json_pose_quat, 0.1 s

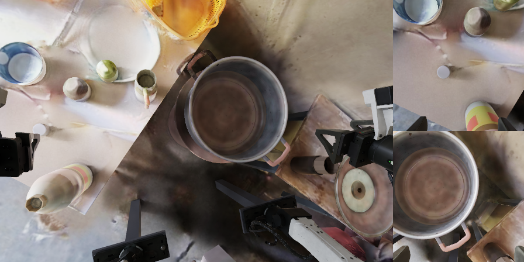R 275 -269 311, 44 3 -90, 2 -100 -2, 94. L 374 372 219, 32 -14 -94, -27 -96 5, 63. Camera 331 145 714, -1 -24 -97, -18 -96 24
{"right": {"position": [0.275, -0.269, 0.311], "rotation": [0.014, -0.974, -0.008, -0.225], "gripper": 0.094}, "left": {"position": [0.374, 0.372, 0.219], "rotation": [0.049, 0.975, -0.130, 0.171], "gripper": 0.063}}

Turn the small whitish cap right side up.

{"left": {"position": [0.398, 0.405, 0.160], "rotation": [0.110, 0.923, -0.300, 0.216], "gripper": 0.062}}
